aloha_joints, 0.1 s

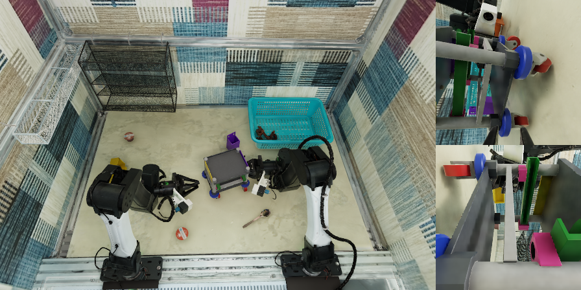R joints 10 131 48 83 -83 -91, 342 -75 78, -4 100 0, 1 0 100, 6. L joints -12 108 24 55 60 102, 288 97 59, 25 -94 -25, -29 17 -94, 19. Camera -168 33 982, 57 -3 -82, -2 -100 1
[-0.204, 1.878, 0.412, 0.967, 1.050, 1.786, 0.21, 0.172, 2.290, 0.832, 1.454, -1.443, -1.586, 0.06]

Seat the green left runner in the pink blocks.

[-0.184, 1.976, 0.478, 1.209, 1.237, 1.769, 0.19, 0.172, 2.290, 0.832, 1.454, -1.443, -1.586, 0.00]
